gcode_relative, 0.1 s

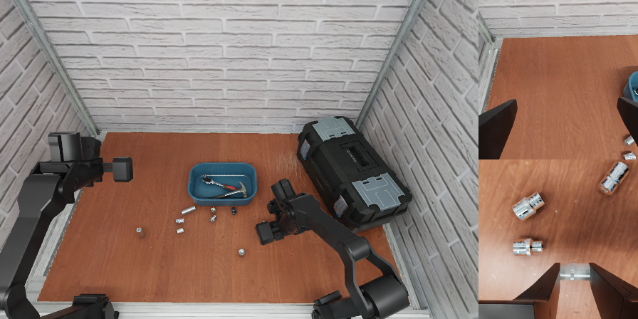R 256 -206 47, 18 6 -98, 31 -95 0, 20. L 351 303 281, 77 -1 -64, -1 -100 -1, 86. Camera -115 -58 883, 63 -1 -78, 0 -100 1

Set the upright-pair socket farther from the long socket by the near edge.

T1 G91 G1 X-13.8 Y-3.4 Z-4.7 A-0.1 B0.3 C0.4 S0.0
